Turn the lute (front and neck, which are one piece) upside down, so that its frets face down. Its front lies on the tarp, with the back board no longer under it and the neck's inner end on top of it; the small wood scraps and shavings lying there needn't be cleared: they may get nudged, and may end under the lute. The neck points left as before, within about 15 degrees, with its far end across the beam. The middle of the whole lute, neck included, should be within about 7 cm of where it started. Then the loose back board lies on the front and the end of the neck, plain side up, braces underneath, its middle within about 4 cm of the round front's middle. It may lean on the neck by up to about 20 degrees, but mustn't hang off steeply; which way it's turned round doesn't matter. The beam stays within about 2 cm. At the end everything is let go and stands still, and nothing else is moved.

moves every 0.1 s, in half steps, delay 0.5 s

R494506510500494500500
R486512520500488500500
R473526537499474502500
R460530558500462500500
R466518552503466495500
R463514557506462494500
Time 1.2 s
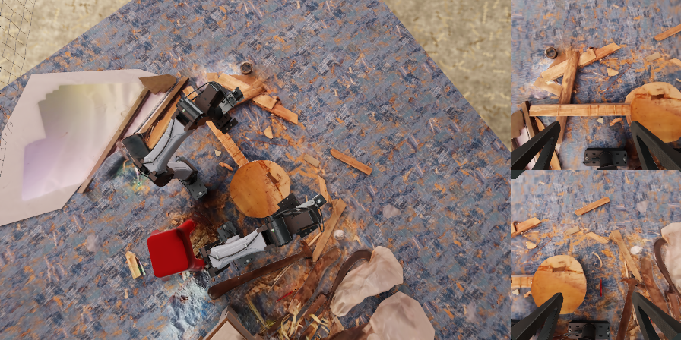C580 R541778261539587531560501420092 L476778350539587529558501419092

R461516561509460494500
R462514559509462494500
R457520563509458496500
R457520567510456495500
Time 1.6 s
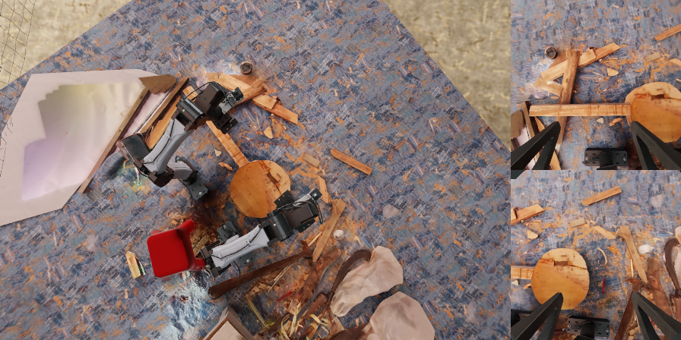C580 R536786268530590532571501429092 L476778350539587529558501419092

R458516561512460496500
R456518562511458497500
R454520565512456496500
R456518562511460497500
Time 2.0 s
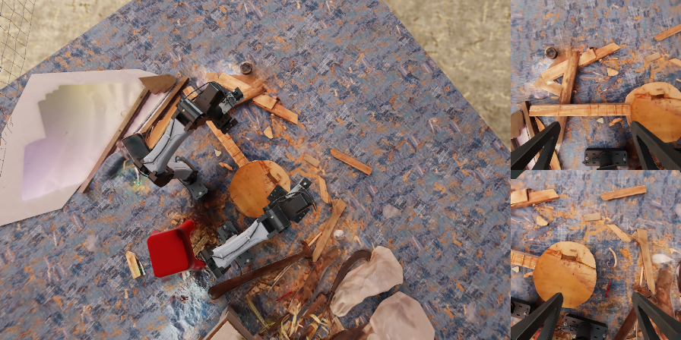C580 R531792275523590536582501443092 L476778350539587529558501419092

R453524563511458497500
R454526565511456497500
R454526561510460499500
R450530563509458501495
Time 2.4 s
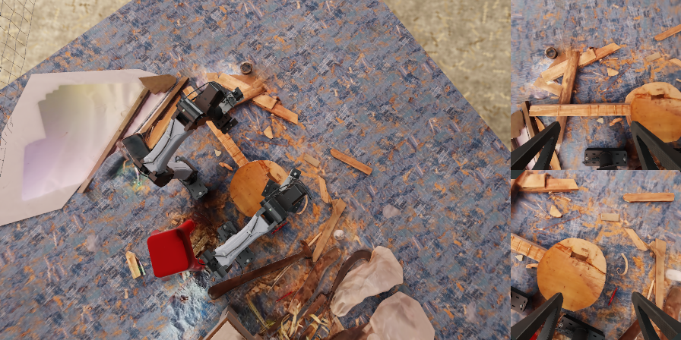C580 R525797282516591539591502458092 L476778350539587529558501419092

R448536567508456502495
R451536562508458502500
R447538561507458504500
R444538562510458503500
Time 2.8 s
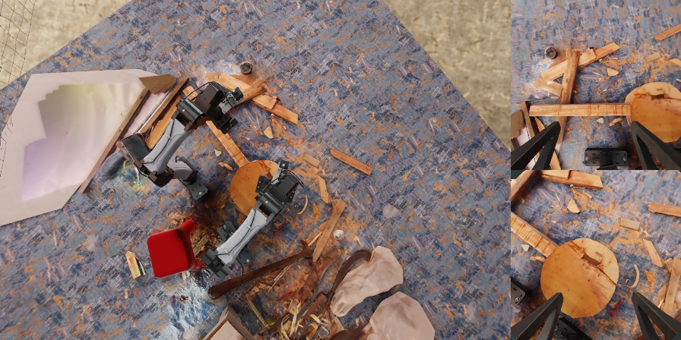C580 R518803290509590542597502477092 L476778350539587529558501419092

R445536560510458503500
R441540560510458503500
R439540562510456503500
R440536557510458503500
